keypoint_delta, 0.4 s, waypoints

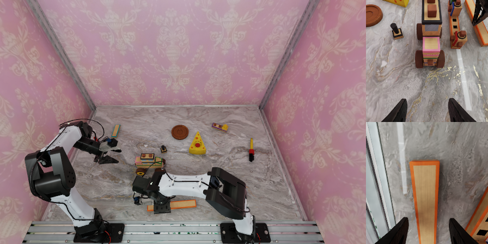R -96 837 220, -1 100 0, -7 -1 100, 57. L -325 750 414, 71 71 -1, -1 0 -100, 55. Camera 872, -1 77 64, 100 1 0

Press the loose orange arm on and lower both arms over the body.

R504520499502499496502500505 L500500501500501495500500504
